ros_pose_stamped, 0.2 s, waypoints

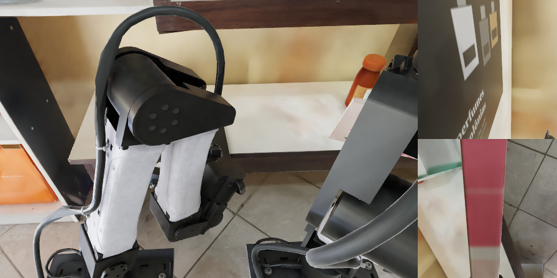R 188 -310 216, 37 -14 -92, -84 36 -40, 11. L 260 14 27, 96 3 -29, 29 -7 95, 85. Camera -176 14 550, 69 -3 -72, -5 -100 -1
right_pose: {position: {x: 0.1876, y: -0.3099, z: 0.2158}, orientation: {x: -0.541, y: 0.817, z: -0.165, w: 0.117}}
right_gripper: {position: 0.0113}
left_pose: {position: {x: 0.2605, y: 0.0145, z: 0.0274}, orientation: {x: 0.582, y: 0.553, z: 0.445, w: 0.398}}
left_gripper: {position: 0.0847}

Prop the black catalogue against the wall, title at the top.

right_pose: {position: {x: 0.1877, y: -0.3099, z: 0.2158}, orientation: {x: -0.541, y: 0.817, z: -0.165, w: 0.117}}
right_gripper: {position: 0.0000}
left_pose: {position: {x: 0.2672, y: 0.0184, z: 0.0209}, orientation: {x: 0.586, y: 0.562, z: 0.431, w: 0.394}}
left_gripper: {position: 0.0838}
